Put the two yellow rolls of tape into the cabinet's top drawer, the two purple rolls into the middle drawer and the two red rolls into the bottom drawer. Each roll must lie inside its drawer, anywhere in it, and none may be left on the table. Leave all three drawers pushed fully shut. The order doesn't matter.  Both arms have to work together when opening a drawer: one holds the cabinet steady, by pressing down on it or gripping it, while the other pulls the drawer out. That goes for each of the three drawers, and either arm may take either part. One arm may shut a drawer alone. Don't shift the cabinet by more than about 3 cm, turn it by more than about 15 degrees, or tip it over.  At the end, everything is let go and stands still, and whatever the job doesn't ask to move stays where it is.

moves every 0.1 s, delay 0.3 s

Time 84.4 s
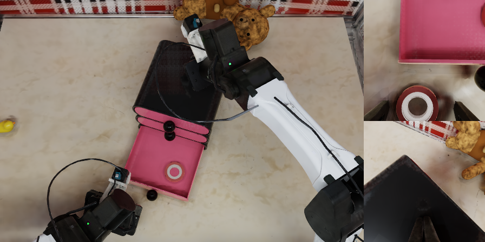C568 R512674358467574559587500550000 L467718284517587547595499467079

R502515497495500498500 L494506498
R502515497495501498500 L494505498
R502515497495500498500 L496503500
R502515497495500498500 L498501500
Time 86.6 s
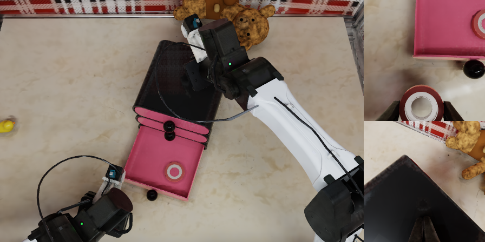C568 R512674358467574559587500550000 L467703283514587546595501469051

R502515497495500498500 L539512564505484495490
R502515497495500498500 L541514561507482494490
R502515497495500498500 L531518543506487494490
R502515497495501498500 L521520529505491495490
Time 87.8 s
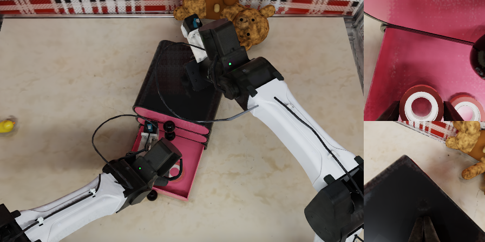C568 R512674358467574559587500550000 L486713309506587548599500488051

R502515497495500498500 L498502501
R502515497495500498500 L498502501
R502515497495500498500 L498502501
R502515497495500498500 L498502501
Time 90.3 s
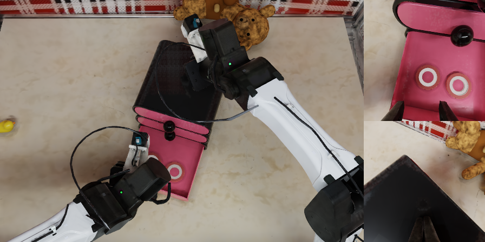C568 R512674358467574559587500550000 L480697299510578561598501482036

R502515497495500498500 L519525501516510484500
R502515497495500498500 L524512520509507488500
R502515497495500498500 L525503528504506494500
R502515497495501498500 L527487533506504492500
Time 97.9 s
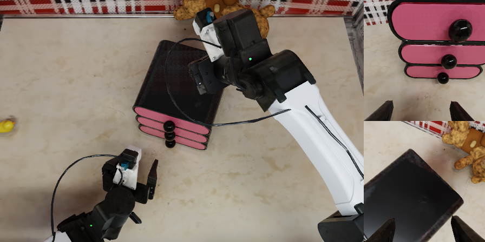C568 R518658347469578555587500549069 L481696307529539588595501468069

hold
hold
hold
hold
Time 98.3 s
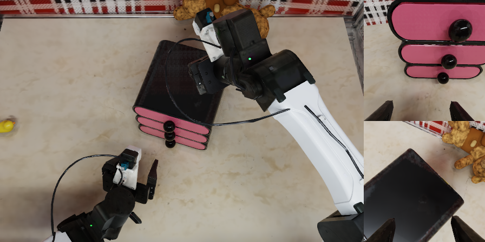C568 R518659347469578555587500549069 L481696307529539588595501468069

hold
hold
hold
hold
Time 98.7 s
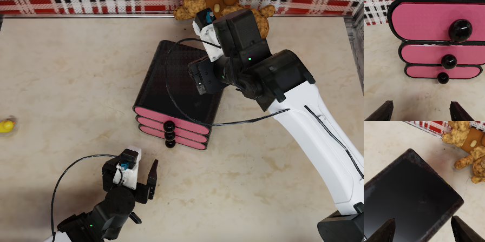C568 R518659347469578555587500549069 L481696307529539588595501468069

done
